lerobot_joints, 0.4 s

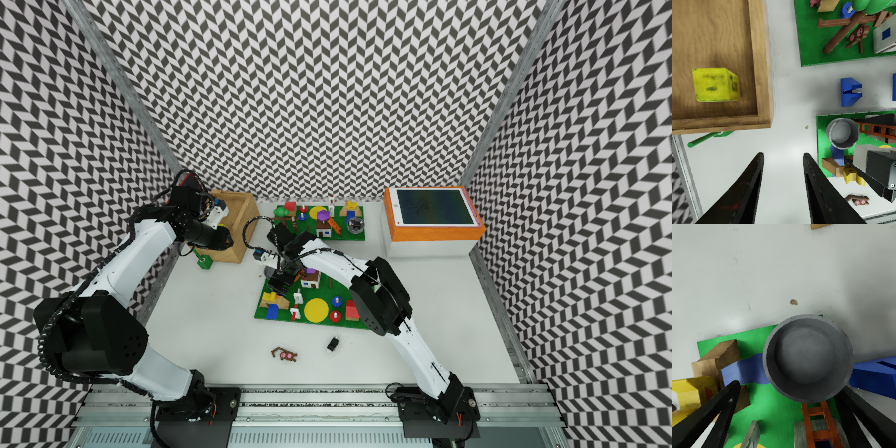R joints 48 137 116 -47 -14 -21, 335 133 55, 6 43 -90, 95 -29 -8, 91. L joints 2 96 85 -55 7 10, 395 298 175, 38 -13 -92, -18 -98 6, 39. Camera -47 -54 795, 64 1 -77, 0 -100 -1
{"right_j1.pos": 48.0, "right_j2.pos": 136.6, "right_j3.pos": 116.2, "right_j4.pos": -47.3, "right_j5.pos": -13.9, "right_j6.pos": -21.2, "right_grip.pos": 99, "left_j1.pos": 2.4, "left_j2.pos": 96.5, "left_j3.pos": 85.1, "left_j4.pos": -55.4, "left_j5.pos": 7.1, "left_j6.pos": 10.3, "left_grip.pos": 42}

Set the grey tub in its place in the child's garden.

{"right_j1.pos": 47.2, "right_j2.pos": 132.9, "right_j3.pos": 116.2, "right_j4.pos": -49.8, "right_j5.pos": -13.6, "right_j6.pos": -21.6, "right_grip.pos": 99, "left_j1.pos": 1.6, "left_j2.pos": 95.3, "left_j3.pos": 84.9, "left_j4.pos": -57.5, "left_j5.pos": 6.3, "left_j6.pos": 8.9, "left_grip.pos": 41}
